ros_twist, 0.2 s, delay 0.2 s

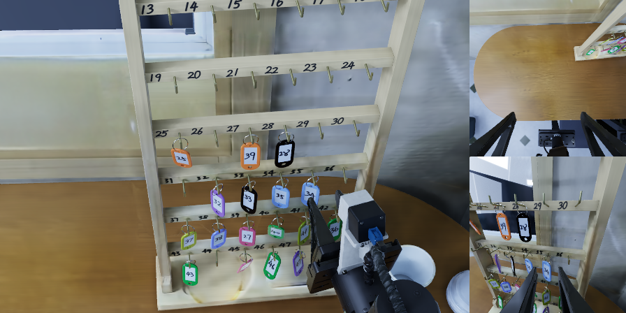R 454 -110 279, 95 29 10, 29 -96 1, 32. L 272 278 321, 48 1 -88, 1 -100 -1, 93. Camera -4 4 949, 62 -1 -78, 0 -100 1

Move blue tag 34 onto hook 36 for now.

right_twist: {linear: {x: 0.000, y: 0.001, z: 0.002}, angular: {x: 0.00, y: 0.00, z: 0.00}}
right_gripper: {position: 0.030}
left_twist: {linear: {x: 0.000, y: 0.000, z: 0.000}, angular: {x: 0.00, y: 0.00, z: 0.00}}
left_gripper: {position: 0.093}
